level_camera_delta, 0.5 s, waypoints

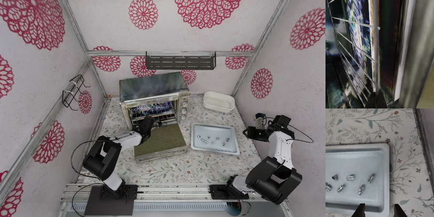R 497 718 405, -8 82 56, 97 18 -13, 37. L -140 784 524, -19 58 79, 12 82 -57, 4. Camera 886, -1 77 64, 100 1 0

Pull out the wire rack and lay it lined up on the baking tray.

R500500500500500500501 L545485297503500502496
